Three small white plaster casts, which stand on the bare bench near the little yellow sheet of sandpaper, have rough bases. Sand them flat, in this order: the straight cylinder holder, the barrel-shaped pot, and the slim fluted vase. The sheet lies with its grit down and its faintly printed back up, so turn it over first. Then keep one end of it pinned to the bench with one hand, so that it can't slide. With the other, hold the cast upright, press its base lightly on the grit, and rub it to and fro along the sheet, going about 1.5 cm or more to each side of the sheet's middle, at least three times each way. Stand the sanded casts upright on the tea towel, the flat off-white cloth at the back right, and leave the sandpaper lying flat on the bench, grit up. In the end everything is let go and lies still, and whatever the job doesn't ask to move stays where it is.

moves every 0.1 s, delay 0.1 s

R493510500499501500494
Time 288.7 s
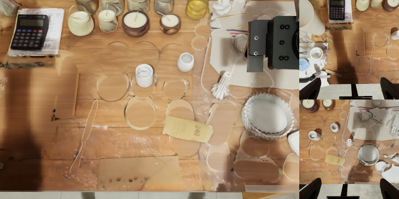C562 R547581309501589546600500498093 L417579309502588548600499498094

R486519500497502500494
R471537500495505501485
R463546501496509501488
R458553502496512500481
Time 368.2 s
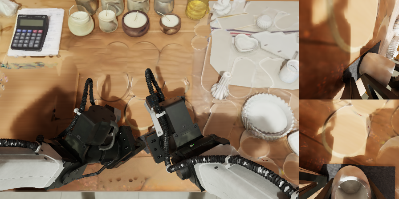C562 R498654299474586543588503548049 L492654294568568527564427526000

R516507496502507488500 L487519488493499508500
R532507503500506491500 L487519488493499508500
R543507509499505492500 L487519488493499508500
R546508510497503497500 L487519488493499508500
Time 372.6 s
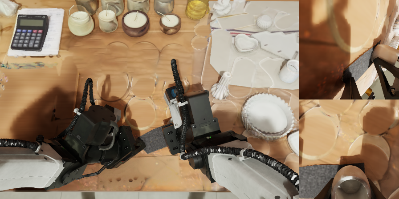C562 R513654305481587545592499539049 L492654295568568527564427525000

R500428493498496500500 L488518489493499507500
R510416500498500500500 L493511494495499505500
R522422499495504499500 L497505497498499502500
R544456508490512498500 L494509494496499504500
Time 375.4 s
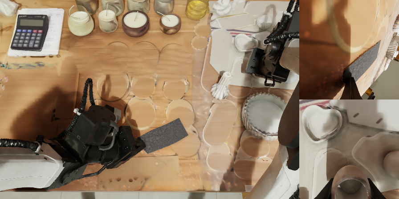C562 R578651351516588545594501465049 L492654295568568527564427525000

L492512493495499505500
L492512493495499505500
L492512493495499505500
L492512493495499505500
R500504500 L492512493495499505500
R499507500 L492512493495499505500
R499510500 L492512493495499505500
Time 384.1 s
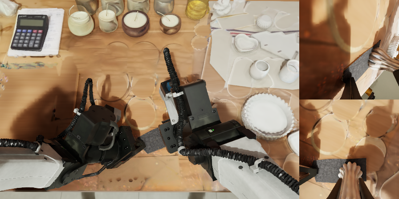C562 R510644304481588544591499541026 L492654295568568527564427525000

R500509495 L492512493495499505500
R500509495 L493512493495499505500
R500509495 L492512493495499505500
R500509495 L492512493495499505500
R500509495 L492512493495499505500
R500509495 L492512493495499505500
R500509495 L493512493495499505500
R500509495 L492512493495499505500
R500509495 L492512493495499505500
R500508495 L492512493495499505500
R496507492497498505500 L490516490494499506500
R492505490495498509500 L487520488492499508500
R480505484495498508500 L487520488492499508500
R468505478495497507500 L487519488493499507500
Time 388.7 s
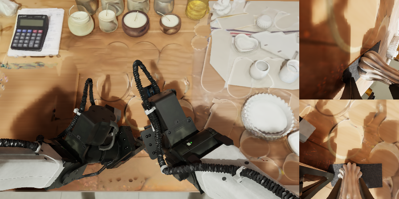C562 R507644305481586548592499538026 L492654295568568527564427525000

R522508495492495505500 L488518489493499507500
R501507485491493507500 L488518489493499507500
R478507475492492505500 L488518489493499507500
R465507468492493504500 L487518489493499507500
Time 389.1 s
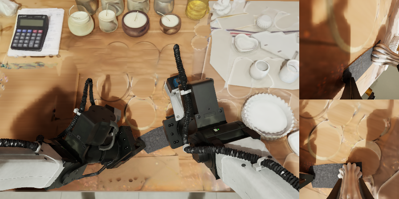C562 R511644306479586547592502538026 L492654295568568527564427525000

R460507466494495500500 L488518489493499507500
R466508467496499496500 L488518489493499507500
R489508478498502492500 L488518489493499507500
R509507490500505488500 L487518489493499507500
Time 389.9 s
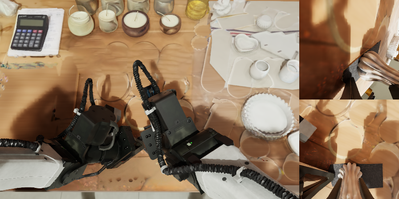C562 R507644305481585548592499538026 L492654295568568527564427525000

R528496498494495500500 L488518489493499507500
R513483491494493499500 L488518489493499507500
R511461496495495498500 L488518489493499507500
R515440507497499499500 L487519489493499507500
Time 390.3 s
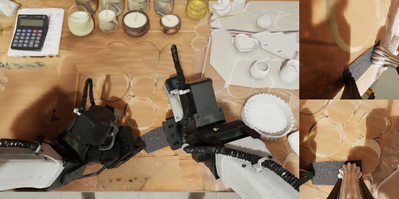C562 R513642305482588543592500539026 L492654295568568527564427525000

R528442533500506501500 L492513493495499505500
R538458546500511501500 L496506497497499503500
R545484553497514500500 L503495504501500498500
R545496555496515500500 L510483509505501494500
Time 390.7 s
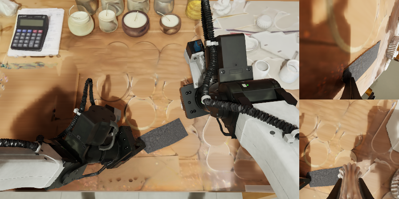C562 R528629322490588546598500521026 L492654295568568527564427525000

R544492560499515501500 L517470515510502490500
R546485567502517501500 L524457521514503485500
R548483570504518501500 L517438517513501488514
R549484569503520500500 L511418513512500490509
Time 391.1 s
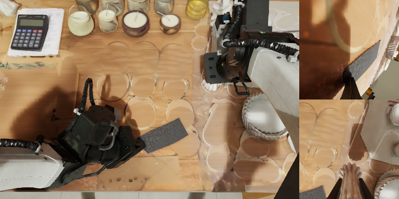C562 R543629344498589546600501504026 L492652294568568528564427525007

R548496563502520500500 L493410504511496497525
R547506558501520500500 L479414496509493503518
R533522536500515500500 L467432487504491509530
R520532519500510500500 L460447481500490513520
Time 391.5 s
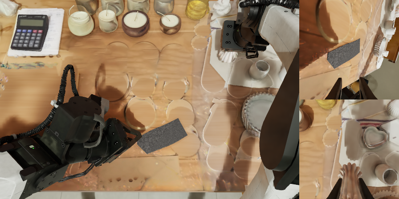C562 R555634361505589546599501487026 L485633292562570536566429526037

R510526507501505500500 L467457485500491511519
R506517507503503499500 L475460489501493508510
R506507507504502499500 L490465497504496502505
R506501506504502499500 L501466505506497496500
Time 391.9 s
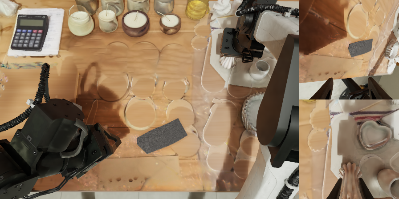C562 R556642361506590544599501484026 L472630285544583534576446535056

R505497505504502499500 L510465510508499491500
R505497504503502499500 L516461515510499488500
R505497503 L519459517512500487500
R505497503 L520458518512500486500
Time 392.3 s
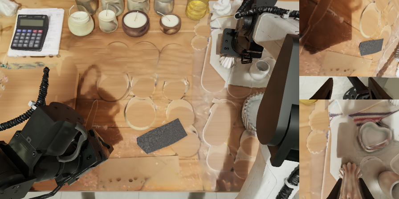C562 R557642362507589545599501483026 L471630284541585533578448536056

R504497502 L519462517512500487500
R503498501 L515472513509500489500
R503499500 L512484509506500492500
R502498500 L509490506504501495500
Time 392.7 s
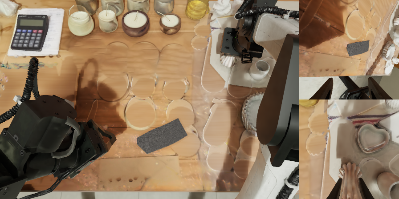C562 R557642362508588546598501482026 L473623286546580539573441534056

R501498500 L507493505503501496500
L505495503502501498500
R500498500 L503497501
R499498500 L502499500
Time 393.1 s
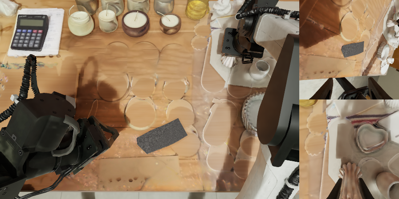C562 R558642362508588546598501482026 L474621288549577541571438532056

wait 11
R500502500
R500505501
R500508501
R500509502
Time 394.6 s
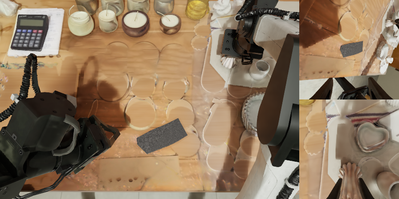C562 R558643362508588546598501482026 L475621288549577541571438532056

R500509502
R500510502
R500508502500499500520
R500508502500499500520
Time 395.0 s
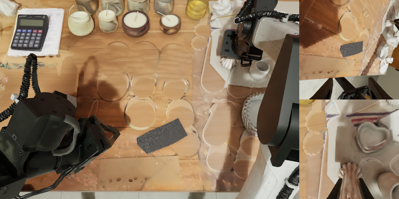C562 R558644362508588547598501482032 L475621288549577541571438532056

R500508500499499500513
R499510498
R499511497497499500500
R499511496497499500500
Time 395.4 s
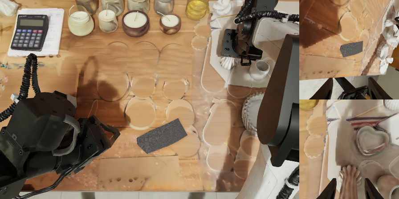C562 R558643363509587549598501482045 L475621288549577541571438532056

R498499490497499500500
R497486485497500500500
R496460475
R494434466
R493417460
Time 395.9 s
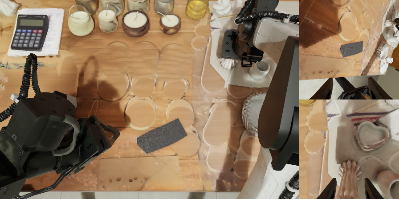C562 R557637359508587548598501482045 L475621288549577541571438532056

R493415458
R494434465496499501500
R495451470494499501500
R496475476493499501500
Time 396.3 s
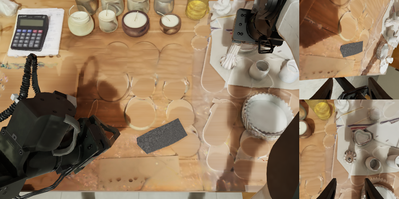C562 R556613352509585552598501482045 L475621288549577541571438532056

R497489481493500501500
R497492486496500501500
R498490490
R499488493
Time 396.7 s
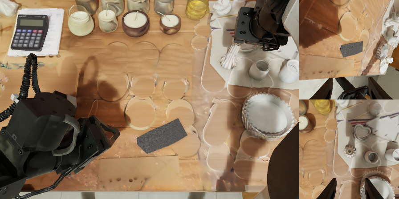C562 R555613348508588547598501482045 L475621288549577541571438532056

R499488493
R499488495
R499490497
R500493499
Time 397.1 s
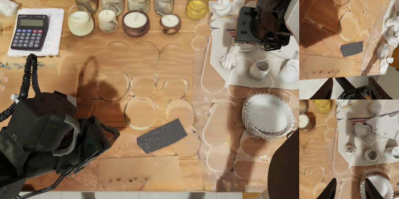C562 R555610347508588547598501482045 L475621288549577541572438532056

hold
hold
R500502501
R500502501
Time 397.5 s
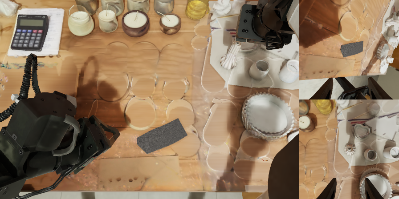C562 R555610346508588547598501482045 L475621288549577541572438532056

R500502501
R500502501
R500502501
R500502501
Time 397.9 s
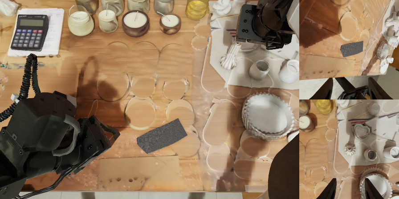C562 R555610346508588547598501482045 L475621288549577541572438532056

R500501501
R501502501
hold
hold
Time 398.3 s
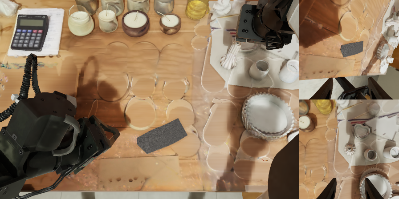C562 R555610346508588547598501482045 L475621288549577541572438532056

hold
hold
hold
hold
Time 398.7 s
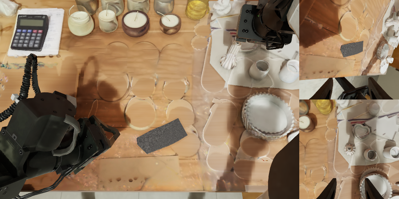C562 R555610346508588547598501482045 L475621288549577541572438532056

done
